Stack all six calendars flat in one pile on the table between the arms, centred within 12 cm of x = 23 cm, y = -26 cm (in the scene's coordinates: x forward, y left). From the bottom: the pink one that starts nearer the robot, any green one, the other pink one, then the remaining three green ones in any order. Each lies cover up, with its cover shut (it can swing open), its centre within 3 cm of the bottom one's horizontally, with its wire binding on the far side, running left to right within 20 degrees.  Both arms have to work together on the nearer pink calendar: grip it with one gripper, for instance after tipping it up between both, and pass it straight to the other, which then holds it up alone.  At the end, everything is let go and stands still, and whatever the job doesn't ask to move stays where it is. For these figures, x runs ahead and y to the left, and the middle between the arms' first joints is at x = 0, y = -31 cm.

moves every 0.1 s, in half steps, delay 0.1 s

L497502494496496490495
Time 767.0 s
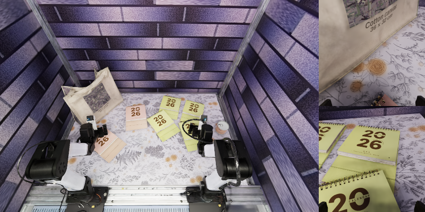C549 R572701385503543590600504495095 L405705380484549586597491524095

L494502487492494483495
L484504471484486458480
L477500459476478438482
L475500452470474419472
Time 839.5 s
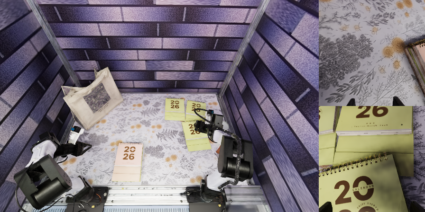C549 R577705385485572567597525494085 L402695342544573551590464474043

R503490506 L488486516508492503500
R499496501 L492486515508494503500
L492486515508496503500
L492486515511496503500
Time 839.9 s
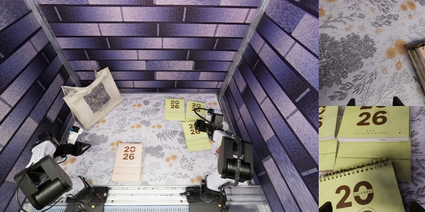C549 R578703386487571569597524494085 L401695342543574552590464477043

L494488514508498503500
L497490511507498502500
L501494507
L501494504
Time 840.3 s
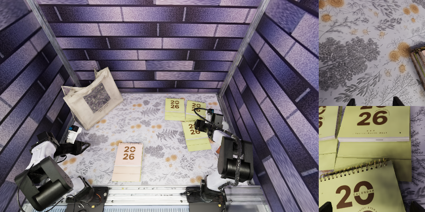C549 R577703386487571569597524494085 L400694344540573555592467478043

L503496503
L503498500
L503498500
hold
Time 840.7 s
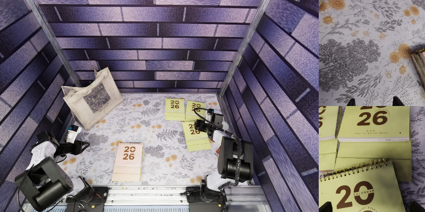C549 R577703386487571569597524494085 L400694344540573556592467478043

hold
hold
hold
R505512512490496501500
R512522522483494502500
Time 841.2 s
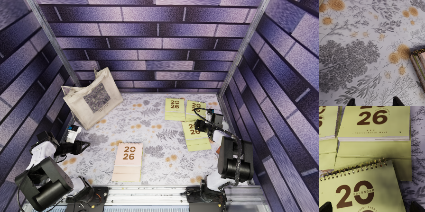C549 R577703386487571569597524494085 L400694344540572556591466477043

R514542533476492503500
R513568529470488503500
R507580507474490502500
R503578494483492502500
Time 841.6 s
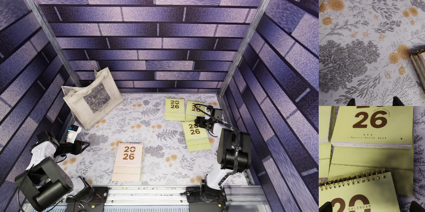C549 R579707392485577562597524494085 L400694344541572556591466477043

R498558489491494502500
R496546493496496501500
R482536492
R468530491
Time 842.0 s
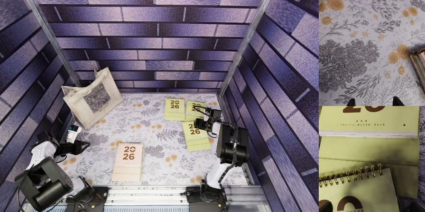C549 R579712392484579559597524495085 L400694344541572556591466477043

R448526488496494501500 L519502507500504500500
R431520484496494501500 L536504513501508499500
R422516482497494503500 L581508529500516497500
R416510479499494501500 L611508542502520496500
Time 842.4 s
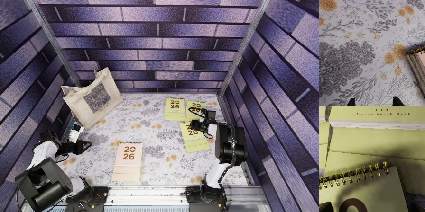C549 R570715391482580557597523498085 L405694345544572554590465473043

R418508478 L636508558503524494500
R419508476499496501500 L638510569503520494500
R422508476 L636512579504518496500
R423508478499498501500 L637516586504516496500
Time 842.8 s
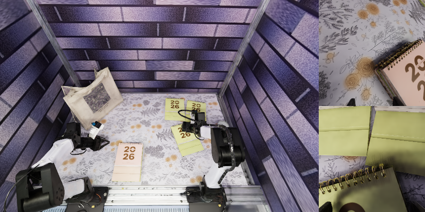C549 R556715388479580556597523504085 L430696350559570541579461453043

R433508480499498501500 L637512592506514497500
R443508479 L642500603510514496500
R454508482499502501500 L646490613517516495500
R460508482499502501500 L650490609517518492500
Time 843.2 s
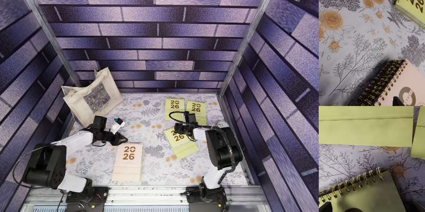C549 R543715385477580555597523507085 L455701359567570525568456441043

R482490489 L654494601515520492500
R500472494 L657498595513520491500
R523450495500492503495 L660500593513522491500
R534434496501480504495 L661502586510526491500
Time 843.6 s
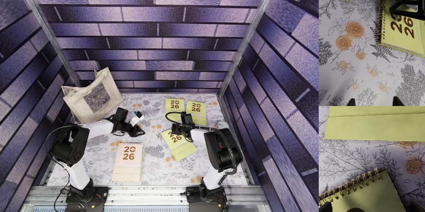C549 R539713383476580555597524508084 L481703372573566515555455430043

R550432490504452510484 L662502580508528490500
R556438479506428513486 L661504570505530490500
R551448464506408516480 L640510554502528493500
R539452454506396519487 L620514540500526494500
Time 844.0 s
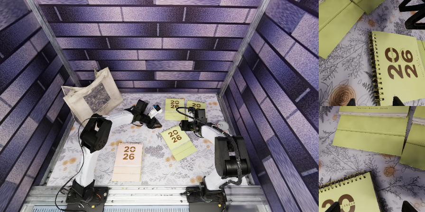C549 R551701384464577553593528523064 L508704386579561506540456420043

R519458450508398520486 L580516522499520499500
R510474445503406521491 L553516514497514500500
R494492440498426521492 L522514504497508503500
R487496447496442520500 L510512502
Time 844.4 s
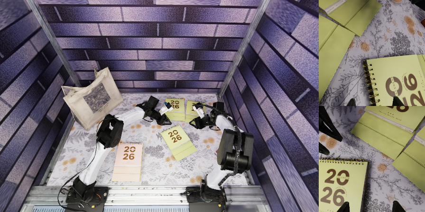C549 R561693384442572538575529559046 L522705391580560498531455416043

R481500455496462517500 L503510500
R485502468495476515500 L506508503
R488504478495488513500 L508506506
R494504487494494511500 L508506506
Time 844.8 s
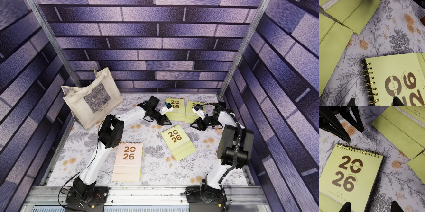C549 R559692380434570527562530573044 L522706390579561495530454416043

R495506491494496511500 L507504505
R496506493494496511500 L504502504
R496506496495498510500 L504498507
R497502497497498506500 L503496506
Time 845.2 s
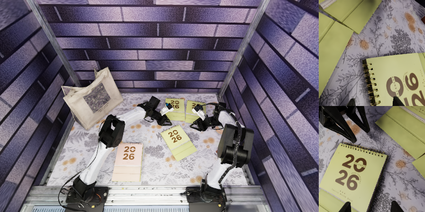C549 R559692379432569524560533573044 L523707390579561495530454416043

R496498498 L501498504
hold
hold
hold
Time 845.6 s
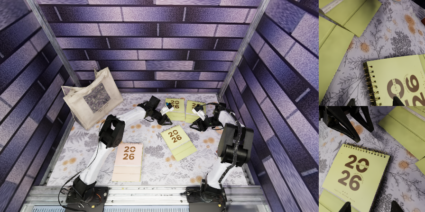C549 R558692378430568523558535573044 L523706391580560496529455416043

hold
L493504495497488506500
L488506489497478508500
L480514483494464514500
L481492485498454515500
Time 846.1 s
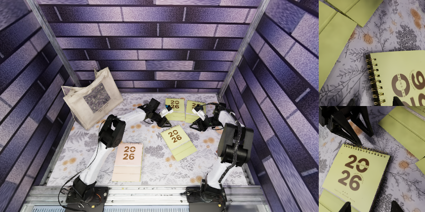C549 R558692378430568523558535573044 L521713388577563497535453419043

L493480501505462509500
L500496508506472503500
L507500510507482499500
L504504499503486500500
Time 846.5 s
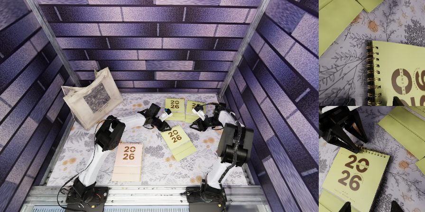C549 R558692378430568523558535573044 L521714385574567507547455424043

L501508486500494503492
L503512473498502504492
L503510468497504506491
L502508466495502507495
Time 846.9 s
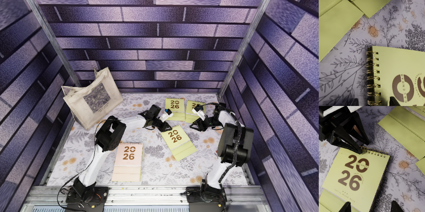C549 R558692378430568523558535573044 L523715385575565510547456423034

L499514469491500505493
L494518473487498504495
L493518474483498502492
L493518471479498500494
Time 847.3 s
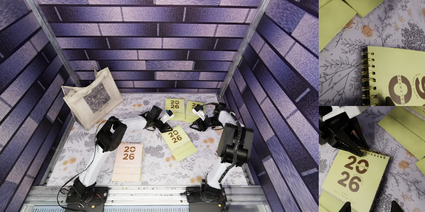C549 R558692378430568523558535573044 L524715383576564509546456423025

L494516470475500499492
L494516470473500497494
L493516474477500499492
L494518478482500501494
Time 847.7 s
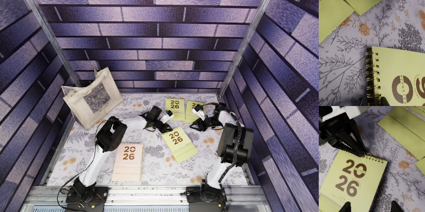C549 R558692378430568523558535573044 L525715382577563506546451425016

L491518481484500501485
L491518481484500501486
L491518481484500501486
L492518483486500502490
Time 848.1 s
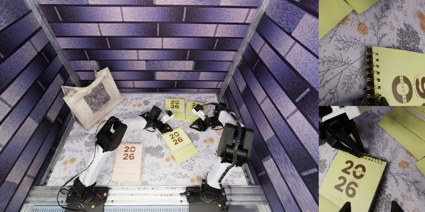C549 R558692378430568523558535573044 L525715381578563505545450426015

L492516485489500502490
L492516488491500505490
L492516491493500504490
L493500493494500505490
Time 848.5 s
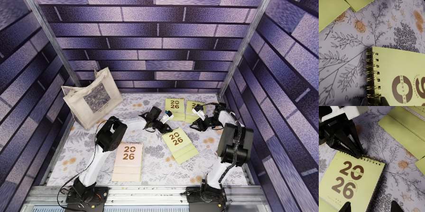C549 R558692378430568523558535573044 L525715380579562503544447428015

L495486494496500504490
L495458494
L494430497
L496422498
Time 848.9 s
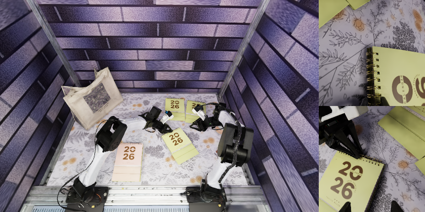C549 R558692378430568523558535573044 L524715379578562501544445429015

L497414503
L502418509509498498490
L508420515512498495490
L512422519515498492490
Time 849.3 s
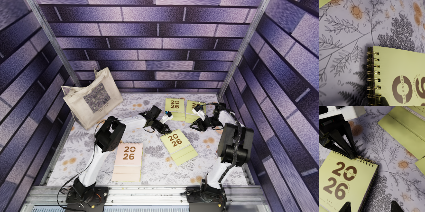C549 R558692378430568523558535573044 L522714377575566496547443433015

L512422522517498492490
L513422523519498491490
L513422523519498491490
L514426525518498490490
